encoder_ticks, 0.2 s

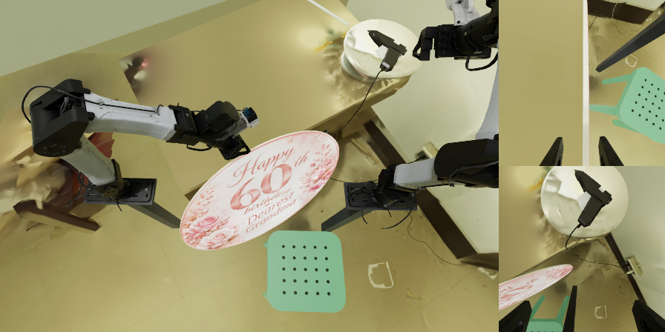R joints -12 76 98 -84 -5 -12, 275 -442 314, 48 0 -88, 3 -100 2, 95. L joints -69 95 51 -10 5 -15, 131 20 64, 13 -57 -81, -84 -50 22, 34. Camera -224 -14 839, 35 2 -94, 2 -100 -1
1914,2916,3164,1096,1988,1909,95,1264,3127,2627,1930,2108,1872,34

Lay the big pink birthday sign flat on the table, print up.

1914,2916,3164,1096,1988,1909,95,1255,3181,2621,1993,2112,1858,34
